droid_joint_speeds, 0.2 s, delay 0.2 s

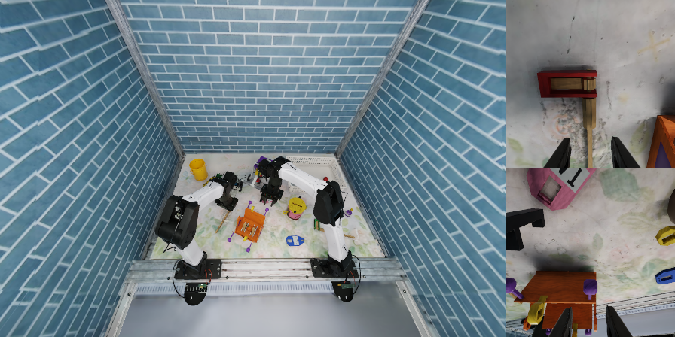R joints 40 123 112 -84 -15 65, 272 -16 114, -25 15 -96, -44 -90 -2, 33. L joints -22 94 60 -48 1 4, 285 191 53, 12 -6 -99, -44 -90 0, 38. Camera -138 74 864, 65 -1 -76, -1 -100 1

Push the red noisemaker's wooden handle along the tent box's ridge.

[0.00, -0.01, -0.01, 0.00, 0.00, 0.00, 0.64, 0.00, 0.00, 0.00, 0.00, 0.00, 0.00, 0.58]
